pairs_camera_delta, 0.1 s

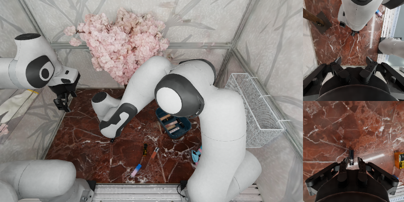R -229 193 902, 1 64 76, 94 26 -22, 33. L -385 10 707, -1 64 77, 2 77 -64, 85. Camera 872, -1 -65 -76

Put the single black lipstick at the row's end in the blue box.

R: position x=-7 y=+4 z=+1 rotation rx=+0.0 ry=-0.4 rz=-0.5 grip=+1
